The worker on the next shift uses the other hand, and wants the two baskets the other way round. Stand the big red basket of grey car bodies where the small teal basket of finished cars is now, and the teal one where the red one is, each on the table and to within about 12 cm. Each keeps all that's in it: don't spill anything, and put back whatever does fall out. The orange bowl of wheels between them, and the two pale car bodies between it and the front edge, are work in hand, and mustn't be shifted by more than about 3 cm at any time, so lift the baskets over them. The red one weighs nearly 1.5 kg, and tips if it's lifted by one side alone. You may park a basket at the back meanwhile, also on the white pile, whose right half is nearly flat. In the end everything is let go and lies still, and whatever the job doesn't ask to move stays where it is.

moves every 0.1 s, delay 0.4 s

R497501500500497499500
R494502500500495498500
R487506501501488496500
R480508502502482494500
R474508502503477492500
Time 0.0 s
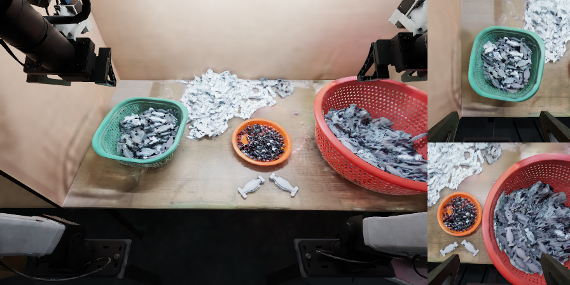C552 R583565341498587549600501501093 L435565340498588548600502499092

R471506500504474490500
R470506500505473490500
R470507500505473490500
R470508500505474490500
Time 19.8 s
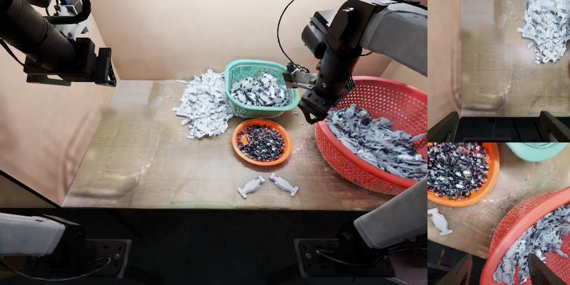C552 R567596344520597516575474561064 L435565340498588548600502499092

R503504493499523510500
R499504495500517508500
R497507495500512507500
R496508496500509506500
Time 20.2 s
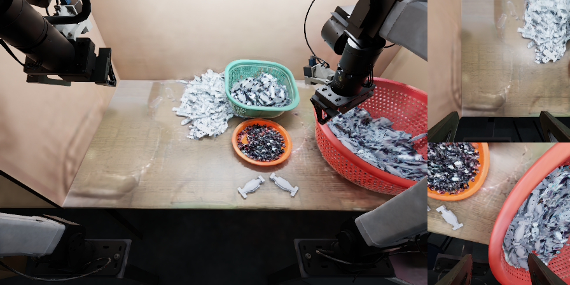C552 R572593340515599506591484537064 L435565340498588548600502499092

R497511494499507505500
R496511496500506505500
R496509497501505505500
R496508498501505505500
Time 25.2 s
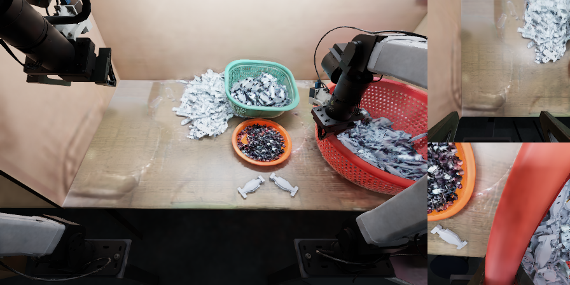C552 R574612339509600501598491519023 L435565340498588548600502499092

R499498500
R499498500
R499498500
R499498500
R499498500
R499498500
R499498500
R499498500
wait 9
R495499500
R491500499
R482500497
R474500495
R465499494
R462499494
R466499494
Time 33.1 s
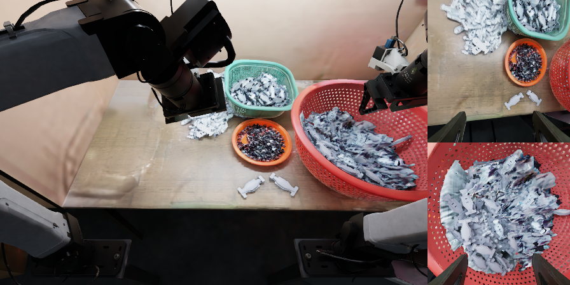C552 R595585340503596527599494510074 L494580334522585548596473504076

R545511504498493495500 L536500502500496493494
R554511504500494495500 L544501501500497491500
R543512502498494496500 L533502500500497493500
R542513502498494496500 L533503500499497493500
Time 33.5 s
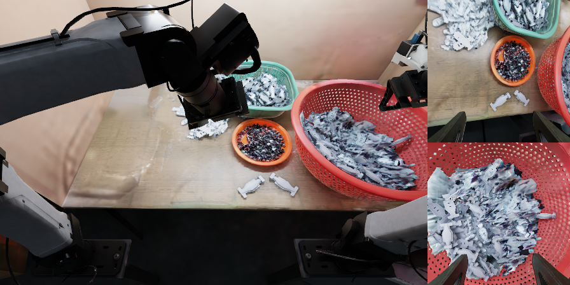C552 R606584341504595532599493509074 L505582333527584547594467505074

R545513503499494496500 L538501500499497492500
R554515503500495496500 L546503499499498491500
R543516500498495497500 L535505498498499493500
R542518501498495497500 L535506498497498493500
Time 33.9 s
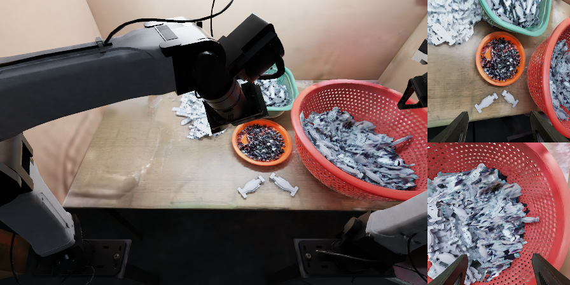C552 R617584342504593537599492510074 L515584333531583547592462507070

R545518502500495497500 L539505499496498491500
R553520503501495497500 L547507498496499489500
R541521500499496497500 L535507496496500492500
R536524501499495497500 L532509496496500493500
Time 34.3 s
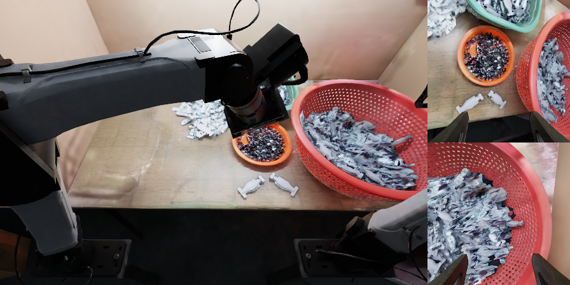C552 R629585344503591542599492510074 L526587333535582546590457509070

R534524501499495497500 L532506498496499492500
R536525500499496498500 L533506498496500492500
R533528498497497498500 L529509497496500494500
R526525497497497498500 L522506497497500495500
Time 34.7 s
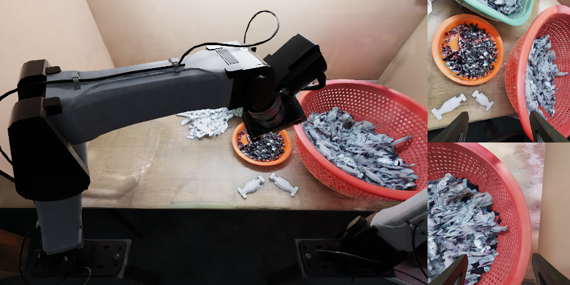C552 R640586346503588548599491510074 L537591333540581544586451511070

R521524498496497497500 L519504498498500495500
R519524497496497497500 L517502498499500495500
R519526496495498497500 L516503499499500496500
R518528495494498498500 L515505499499501497500
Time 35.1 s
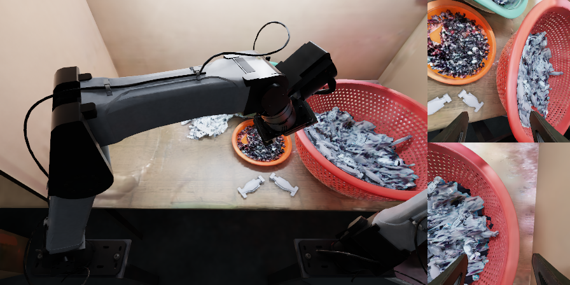C552 R647589348502586552599491510074 L545594334544580541584447514070

R517530494493498499500 L515505499
R516531493493498499500 L514503498
R515530493493499498500 L513502499
R514529493494499498500 L513502499
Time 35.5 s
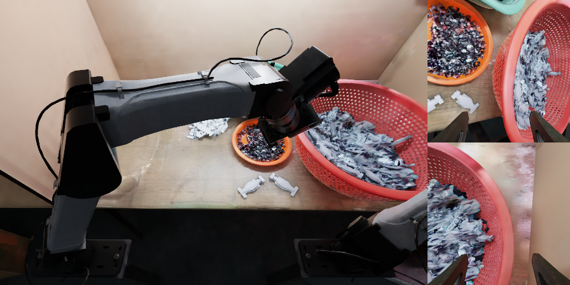C552 R650590350503584554599489511074 L548596334546579541582445515070

R512530491493499499500 L512501498
R510530490492499500500 L510500498
R510529489492499500500 L509499497
R510529489492499500500 L509498497
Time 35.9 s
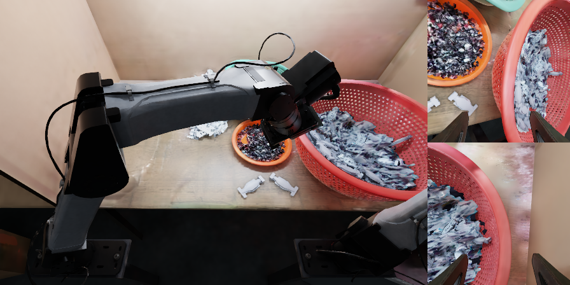C552 R651591351503583555599489511074 L549598335546579540582445515070

R510529489492499500500 L509498497
R510529489492499500500 L509498497
R510529489492499500500 L509498497
R509526490492499499500 L509498497
R507518493494499499500 L508499497
R504507496496500498500 L508499497
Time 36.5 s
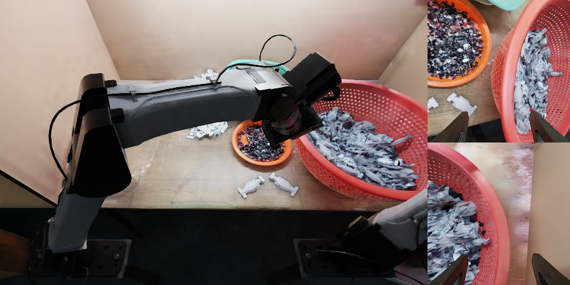C552 R651592351503583556599489511074 L550598335546579540582445515070

R503502497 L506499498
R503501498 L506500499
R503501498 L506499499
R502501498 L505500499
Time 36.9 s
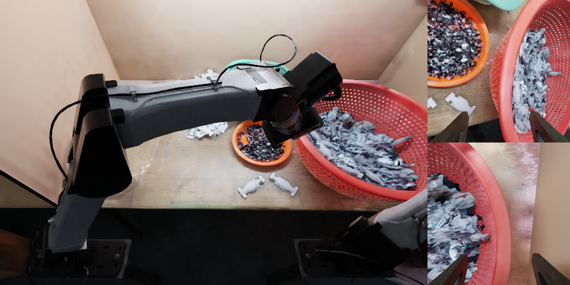C552 R653598349502586551599491513074 L550598335547579540582444514070

R502501498 L505500499
R502501498 L505500499
R502501498 L505500499
R502501498 L505500499
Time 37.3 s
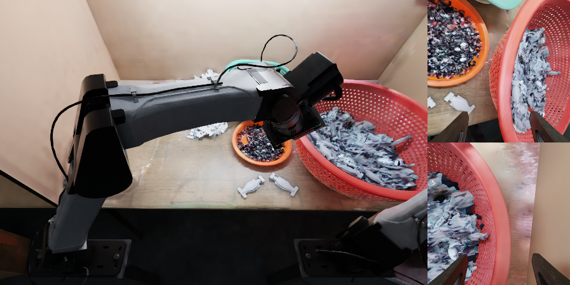C552 R653598349502586550599490513074 L551598335547579540582444514070

R502501499 L505500499
L505499499
L504500498
L502500498
L502500499
hold
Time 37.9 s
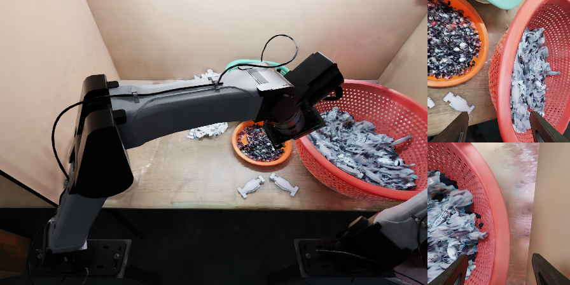C552 R654598348503587550599489513074 L551598335547578540581444514070

hold
R501503502501500500493 L503501499
R502507503501500500493 L505502498
R502516505500500500495 L509507499499500500494
R500523505 L512510500499500500494
R498522504 L509511501
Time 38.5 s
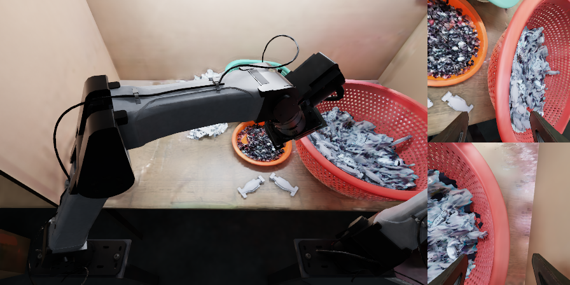C552 R654598349504587549599489513070 L552598334548578540581443514070

R498519502 L507512501
R498515503 L507510502
R497514504 L507508502
R497514504 L507507502
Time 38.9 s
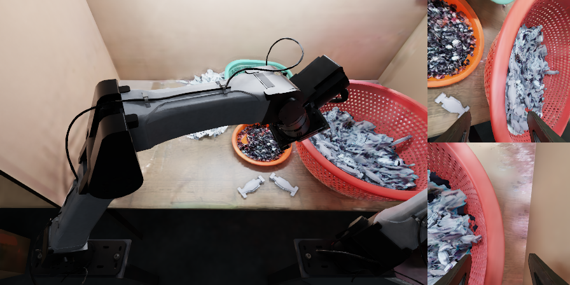C552 R656603350505586550598487513066 L555600335548578540581443514065

R496513504 L506506502
R495512504 L506506502
R495512504 L506506502
R495511505 L505506501
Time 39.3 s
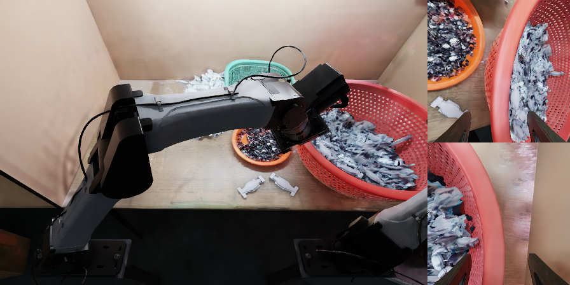C552 R657607350505586550598487512066 L557604335547579539581444515065

R494509504500500502460 L504504501500500500460
R493506504500500502460 L502501500500500499460
R495503504500500502460 L502499500500500499460
R502501501499501499472 L500500499500500500475
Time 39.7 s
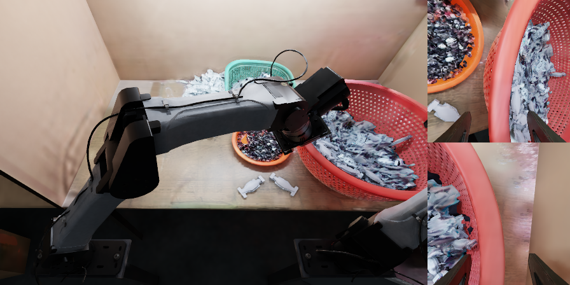C552 R657610351505586550598487512066 L558606336547579539581444515065

R503501501499501499473 L500501499501501501481
R503500501499501499473 L500500499501501501481
R503500501 L500500499501502501482
R503500501
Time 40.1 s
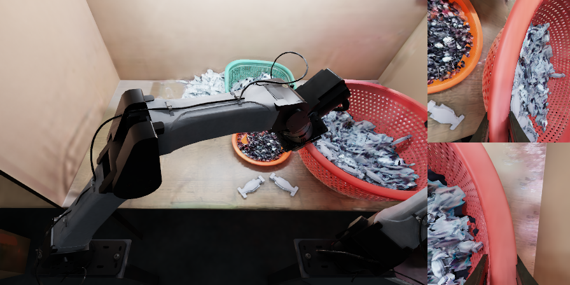C552 R655611351502586550599490514028 L559606336548578540580443517020

R503500501
R503500501
R503500501
R503500501
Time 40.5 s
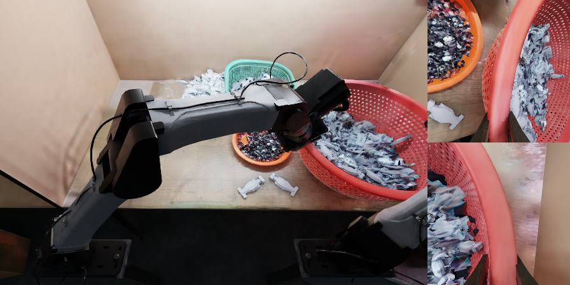C552 R655611351502586550599490514028 L559606336548578540580442517020

R502500502
R502500502
R502500502
R502497502501500498490 L500495500502501500490
R502494503 L501490501502501499490
R502485505504499497490 L503477502504500495490
R502476508507499496490 L505463504505499492490
R500466509509498496490 L503449504506499490490
R498455511510498495490 L501435505507499488490
R493442511511498494490 L496421505508499487490
R487431512512497493490 L490409505508498486490
R480421512513495493490 L483400504508498486490
R473412512513494492490 L476392503508498486490
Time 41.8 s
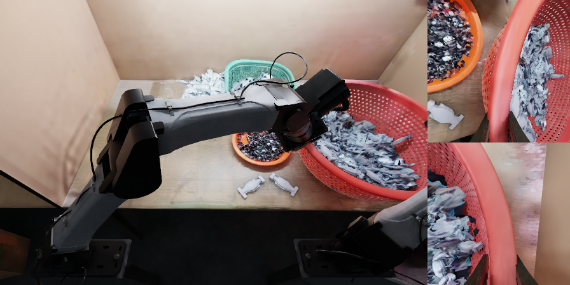C552 R655611351502587550599491512028 L559606336548578539580443517019

R466407514515493491490 L469389502508497486490
R461405516516492489490 L465391501509496485490
R454410516517491489490 L459398498509495485490
R449416515516490489490 L454406494508494485490
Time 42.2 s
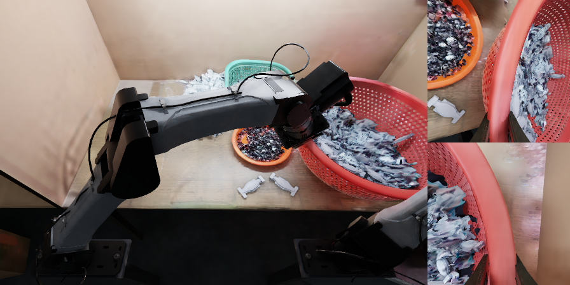C552 R653607350499588547599495510027 L557601336547579539581444518019

R441424515515488490490 L448414490507492486490
R438430513514488490490 L446421486507491486490
R433437510514487490490 L442428483506491486490
R431444507513488491490 L440436481505491487490
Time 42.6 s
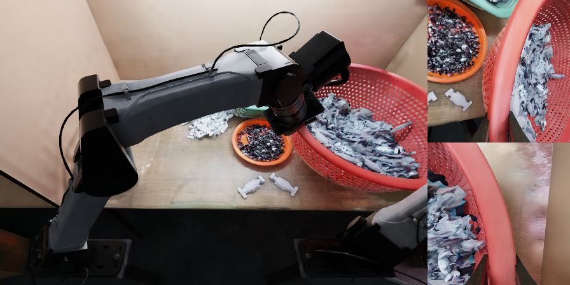C552 R643595352497588547599497512027 L548589335545579541581444519019

R429451504512488491490 L439443480505490487490
R429456503511488492490 L439450479505490487490
R429462501511488492490 L439457478504490487490
R429466501511488493490 L440462478504490488490
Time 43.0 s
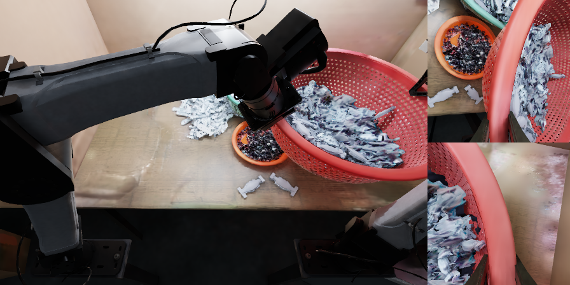C552 R622585357493586550598496521027 L529579331541578547579443525019

R430471501511488493490 L442468478505490489490
R431474501511488494490 L443473479505490489490
R433477501512488494490 L445478480505490489490
R434480500512489495490 L447482480505490490490
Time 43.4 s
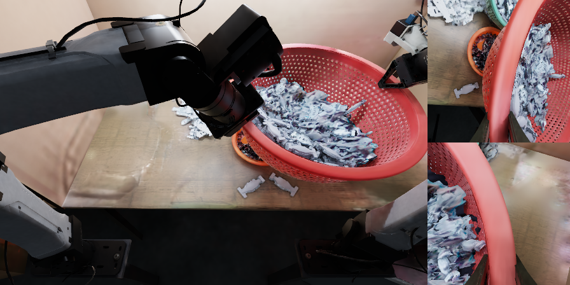C552 R603582359489587549596496529027 L513577325538578550576443531019

R436482500511489495490 L448487481505490492490
R438483500511490495490 L449490483504490493490
R441484501512491495490 L451495486501491498490
R442485503512491496490 L453500488499491503490
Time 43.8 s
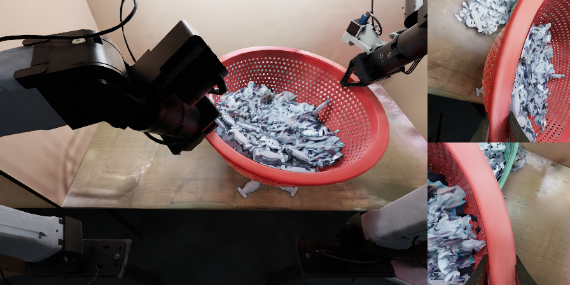C552 R580583361484587547592496539027 L494578319532578554573443539019

R445485506512491495490 L455507490496491507490
R446488510512491494490 L456515493493491511490
R444492512511491494490 L455519496492491513490
R443492514510491495490 L454520497491492514490
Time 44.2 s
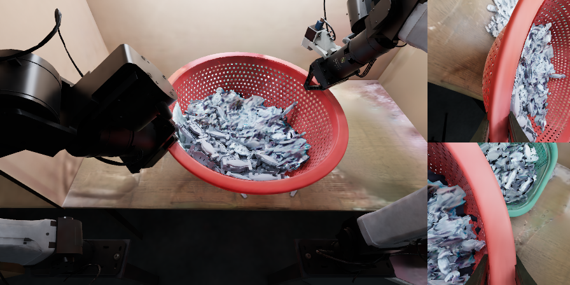C552 R559587362478586545588498547027 L476580312525579555570446546020

R442487516511491495490 L453519499492492514490
R439480520513490496490 L451519501493492515490
R438474523515490497490 L451517504495493514490
R438472524515490498490 L450514504496494512490
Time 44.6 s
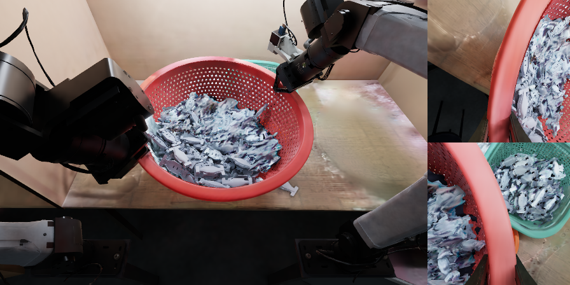C552 R538593365474586543584498554027 L460585308508589545572464559022

R438470523515490499490 L451512505498495510490
R439469522514490500490 L451510505499495508490
R442466521514491500490 L453507505501496506490
R445464520514491500490 L456506505503496503490
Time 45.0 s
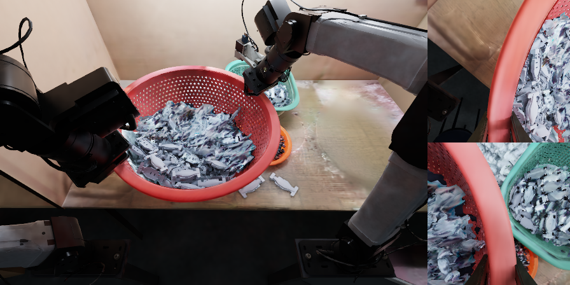C552 R521598371473587541580497560027 L448591307493593536570480568023

R449462519514491500490 L460504506505497501490
R452461519514492501490 L462502507506497500490
R462467516513493501490 L470505506506498500490
R471473513512494501490 L478509505506499500490
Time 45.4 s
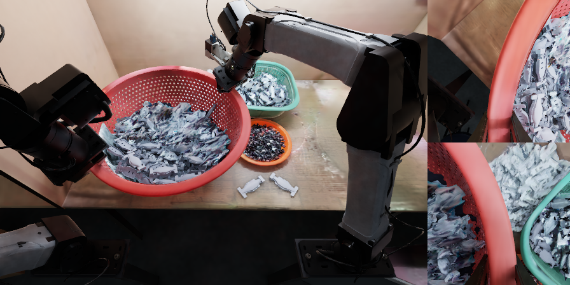C552 R500601378470587540575496566027 L432595309486594531565485575023

R484480508511495501490 L489514503505500500490
R491485505510496501490 L495517501504501500490
R495489502509496500490 L497515499503501500490
R497492499507496500490 L497513497
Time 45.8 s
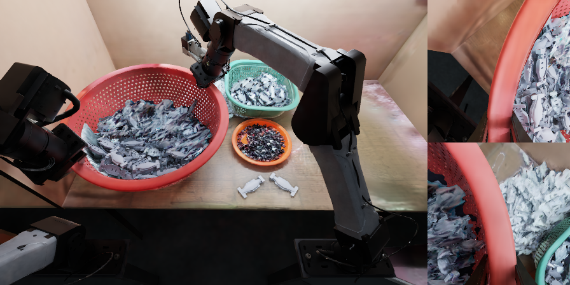C552 R487602384468586540571494570027 L422598311485593533562483577023

R498492495506497499490 L497510494502502500490
R499491494506497498490 L497508493502502500490
R501496490504498496490 L497508490501502500490
R502505487502498495490 L497510487499502500490
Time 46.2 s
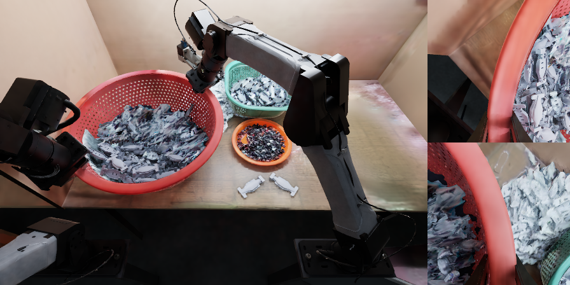C552 R485608384468586539570494571027 L421605311485594532561483578023

R502510487501498494490 L497510487498503500490
R503514486499498494490 L498511486497503500490
R503515487499499493490 L498510488497503500490
R503515487498499493490 L498509489498503501490
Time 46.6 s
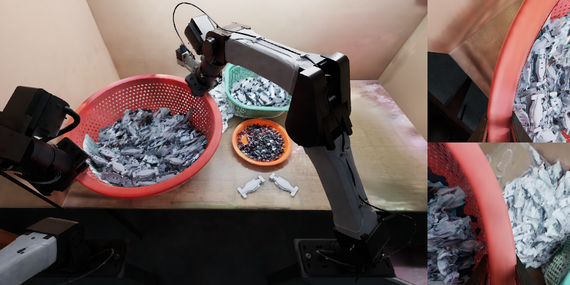C552 R484609383467585540569493572027 L420607310486593533560482578023

R503515487498499493490 L498509489497503501490
R503515488498499493490 L498509489497503501490
R503515488498499493490 L498509489497502501490
R503515488498499493490 L498509489497503501490
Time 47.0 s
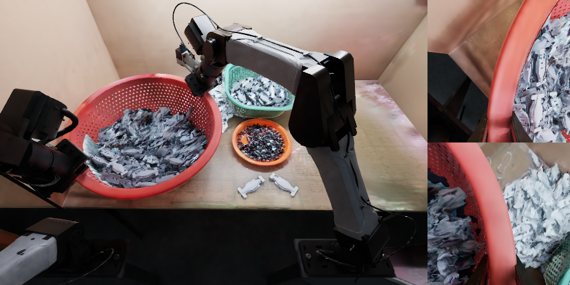C552 R484609383466585541569492572027 L420607310486593534560481578023

R503515488498499493490 L498509489497502501490
R503515488498499493490 L498509489497502501490
R503515488498499493540 L498509489497502501540
R503515488498499493540 L498509489497502501540
R502514488498498494540 L498509489497501500540
R501506493498498498515 L498505495499497500518
R502501497499499500508 L498505496499496499511
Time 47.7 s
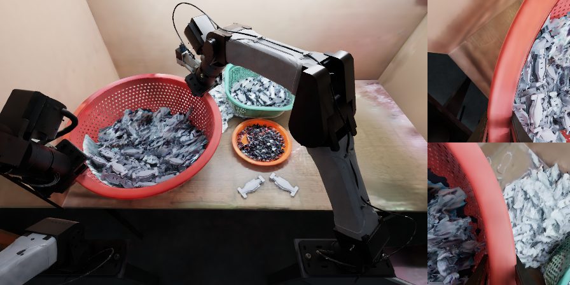C552 R484609383467585542570491571036 L420608309487593533562481577033

R502499499 L497505496499494499500
R501498498 L497505496499494499500
R500496499 L497505496499494499500
R500496499 L497505496499494499500
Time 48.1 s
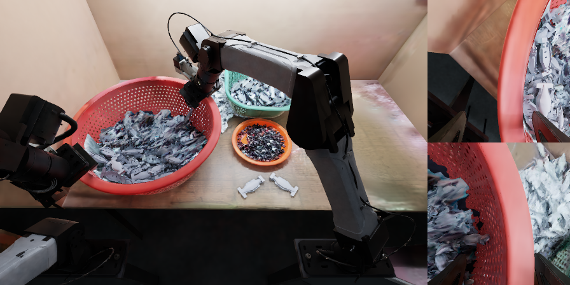C552 R484613380472587541568488572078 L420608307488594533566483573077

R500489498499499504500 L497500496500493499500
R500481498500499505500 L498495496500492499500
R503463495500499507500 L498480495502491498500
R505445492501500508500 L498464497504490498500
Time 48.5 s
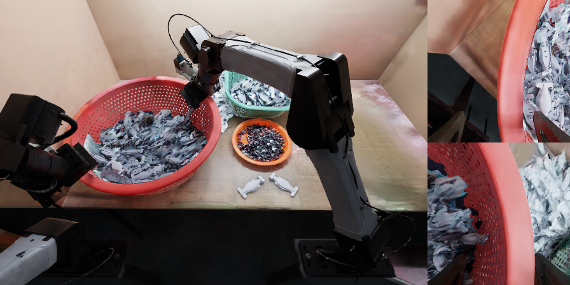C552 R485614380473587541568487572078 L421608307488594533567483572078

R512427490506497507500 L498449499506491498500
R507427497509497509500 L498464501505491498500
R515421494511495507500 L498463500505491498500
R526435491511492503500 L498465496502491499500
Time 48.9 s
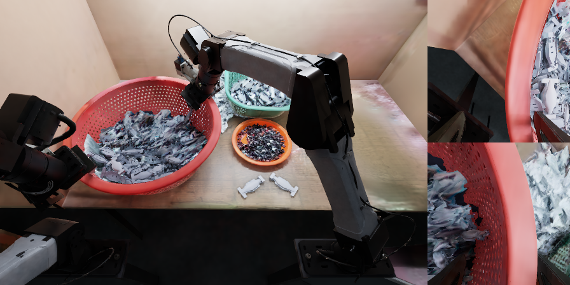C552 R487614378477590537568488572078 L420604304488594531567485573078

R536445489512489499500 L498460499504491499500
R539455491512489497500 L497468501504491499500
R543467493513490495490 L496477501503491500500
R545477493512489494490 L496483501502491500500
